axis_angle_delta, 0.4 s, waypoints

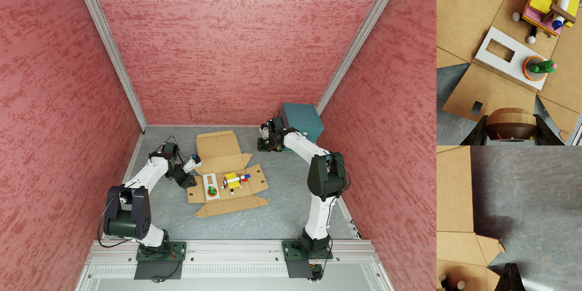R 474 -158 112, 38 31 -87, 18 -95 -26, 0. L 274 195 109, 8 -51 -86, -78 -57 26, 49. Camera -130 85 869, 64 -2 -77, -1 -100 2

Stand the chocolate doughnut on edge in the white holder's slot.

right position: 0.0 0.0 0.0; rotation: 0.04 -0.51 -0.86 0.1
left position: 3.3 -4.5 -0.3; rotation: -0.64 -0.64 -0.43 26.2; gripper: 4.8
